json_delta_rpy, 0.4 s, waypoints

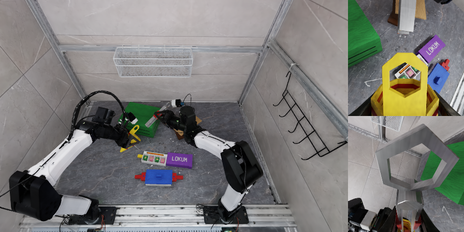R 403 16 250, 53 84 -14, 26 -31 -91, 24. L 298 134 199, 27 -62 -74, -75 -61 24, 67. Camera -138 -54 877, 65 -1 -76, -1 -100 1

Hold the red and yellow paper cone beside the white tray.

{"right": {"position": {"x": -2.0, "y": -57.3, "z": 2.4}, "rotation": {"roll": -8.5, "pitch": 0.5, "yaw": -8.7}, "grip": 0.22}, "left": {"position": {"x": -6.6, "y": -10.4, "z": -9.1}, "rotation": {"roll": -7.6, "pitch": -1.9, "yaw": -6.2}, "grip": 0.66}}
